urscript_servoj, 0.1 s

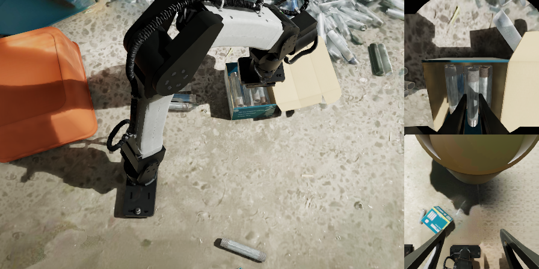R joints -12 78 97 -84 -6 -12, 277 -273 307, 44 0 -90, 1 -100 0, 94. L joints 36 107 72 -50 -12 -61, 265 468 57, -5 22 -97, 99 14 -2, 21. Camera 145 1 750, -1 42 -91, 100 3 0
servoj([-0.2138, 1.3595, 1.6973, -1.4635, -0.0972, -0.2055]) # right
rq_move(0) # right
servoj([0.6336, 1.8630, 1.2626, -0.8787, -0.2118, -1.0668]) # left
rq_move(198) # left

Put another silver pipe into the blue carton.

servoj([0.6316, 1.8628, 1.2604, -0.8791, -0.2120, -1.0689]) # left
rq_move(162) # left
